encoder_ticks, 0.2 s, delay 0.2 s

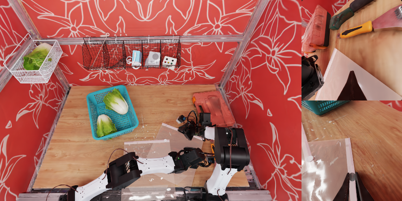R joints -4 107 47 -2 -42 -52, 372 -221 18, 42 64 -64, 85 -53 2, 15. L joints -75 144 110 -11 -20 32, 224 -288 17, 51 -54 -67, -82 -6 -58, 0. Camera -92 -48 913, 61 0 -79, -1 -100 -1
1999,3263,2584,2028,1567,1460,15,1200,3688,3297,1924,1825,2409,0

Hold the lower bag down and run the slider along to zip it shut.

2100,3302,2615,2117,1608,1597,0,1197,3694,3297,1913,1833,2412,0
